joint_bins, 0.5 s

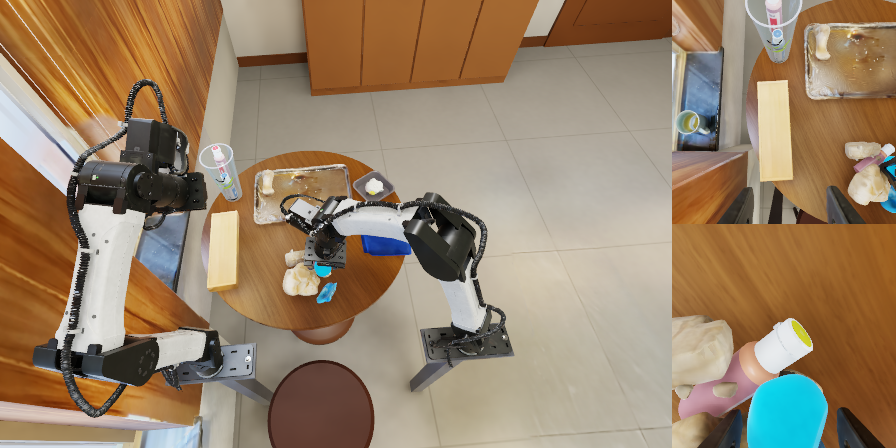R joints 55 116 84 -52 -4 61, 221 27 41, 1 13 -99, -11 -99 -13, 56. L joints -12 72 98 -83 -7 -11, 260 274 330, 55 1 -84, 1 -100 0, 43. Camera -193 2 900, 53 -2 -85, -7 -100 -3

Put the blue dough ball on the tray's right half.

128 128 128 129 128 128 130 128 128 128 128 128 128 120
